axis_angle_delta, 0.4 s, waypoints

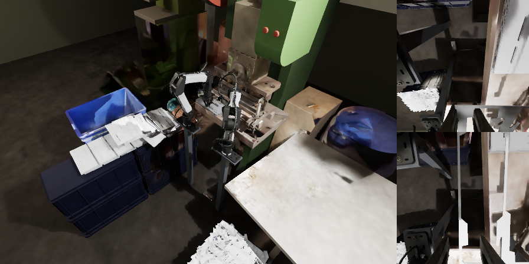R 152 -46 172, 3 34 -94, 100 -10 0, 38. L 174 151 136, -2 -9 -100, 99 -10 -2, 19. Camera -800 -731 1170, 49 50 -71, 71 -70 0

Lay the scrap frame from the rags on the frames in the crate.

right position: -0.2 -0.2 -3.4; rotation: 0.57 -0.61 0.55 0.9; gripper: 3.8
left gripper: 0.0
